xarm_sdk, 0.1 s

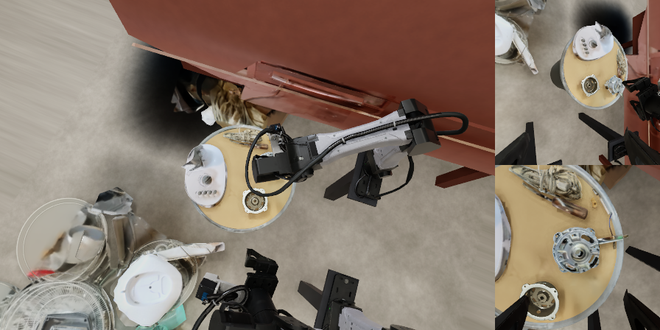R 310 -109 123, 22 -19 -96, -83 -55 -8, 91. L 305 192 296, 41 -41 -82, -2 -90 44, 91. Camera 318 133 991, 8 -24 -97, -95 -32 0
right.set_servo_cartesian([309.9, -109.0, 123.2, -175.3, -16.4, -57.8])
right.set_gripper_position(842)
left.set_servo_cartesian([305.3, 192.2, 296.5, 151.7, -22.0, 9.9])
left.set_gripper_position(847)

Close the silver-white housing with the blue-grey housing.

right.set_servo_cartesian([313.8, -121.4, 119.5, -171.7, -17.7, -66.0])
right.set_gripper_position(850)
left.set_gripper_position(848)
